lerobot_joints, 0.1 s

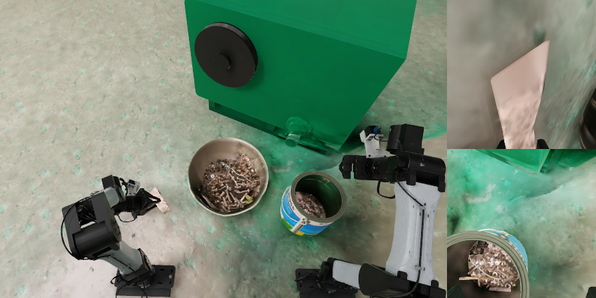R joints -13 77 98 -83 -6 -11, 281 -358 316, 48 1 -88, -2 -100 -2, 95. L joints 27 96 40 -32 42 -11, 265 318 20, 32 -59 -74, 48 -57 66, 24. Camera -81 43 974, 54 1 -84, 2 -100 0
{"right_j1.pos": -13.3, "right_j2.pos": 77.2, "right_j3.pos": 98.2, "right_j4.pos": -83.1, "right_j5.pos": -6.4, "right_j6.pos": -10.8, "right_grip.pos": 100, "left_j1.pos": 27.3, "left_j2.pos": 96.3, "left_j3.pos": 39.7, "left_j4.pos": -31.7, "left_j5.pos": 42.2, "left_j6.pos": -11.1, "left_grip.pos": 25}

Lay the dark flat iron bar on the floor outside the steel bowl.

{"right_j1.pos": -13.3, "right_j2.pos": 77.2, "right_j3.pos": 98.2, "right_j4.pos": -83.1, "right_j5.pos": -6.4, "right_j6.pos": -10.8, "right_grip.pos": 100, "left_j1.pos": 27.3, "left_j2.pos": 95.6, "left_j3.pos": 40.4, "left_j4.pos": -32.4, "left_j5.pos": 42.3, "left_j6.pos": -11.2, "left_grip.pos": 26}
